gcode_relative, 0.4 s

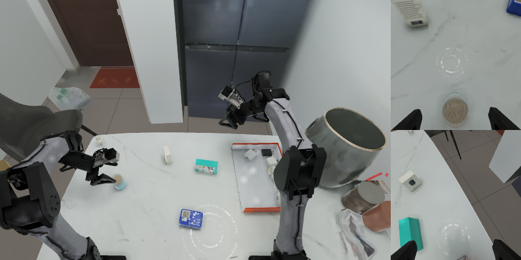R 501 -152 237, 33 66 -68, 89 -46 -2, 84. L 306 296 120, 8 -64 -77, -99 -16 3, 75. Camera -85 -34 846, 64 1 -77, 0 -100 -1

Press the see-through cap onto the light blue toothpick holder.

T1 G91 G1 X0.0 Y0.0 Z0.0 A0.0 B0.0 C0.0 S84.4
T2 G91 G1 X0.0 Y0.1 Z0.4 A0.0 B0.0 C0.0 S75.0
